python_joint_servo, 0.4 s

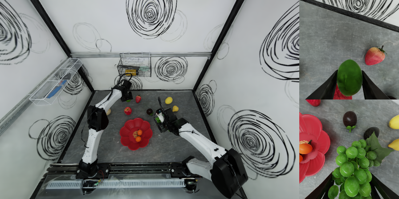R joints 27 72 48 -35 1 -6, 276 -163 112, 46 22 -86, 54 -84 7, 71. L joints -21 139 131 -57 -11 -34, 548 136 97, 45 3 -89, 26 -96 10, 49. Camera -57 -60 799, 64 -1 -77, -1 -100 0
right.servo_j([0.478, 1.264, 0.831, -0.610, 0.012, -0.104])
right.gripper.move(0.071)
left.servo_j([-0.363, 2.432, 2.284, -0.995, -0.187, -0.599])
left.gripper.move(0.049)

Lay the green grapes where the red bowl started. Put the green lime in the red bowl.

right.servo_j([0.483, 1.231, 0.894, -0.742, 0.014, -0.100])
right.gripper.move(0.030)
left.servo_j([-0.366, 2.391, 2.312, -1.045, -0.184, -0.604])
left.gripper.move(0.007)
